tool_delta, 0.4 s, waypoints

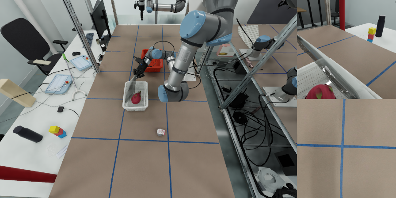R -104 778 1948, -3 100 6, 5 -6 100, 87. L -143 829 822, -56 52 -64, -75 0 66, 1. Camera 1022, -2 81 58, 100 2 0

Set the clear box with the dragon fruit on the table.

L502500503495499503499
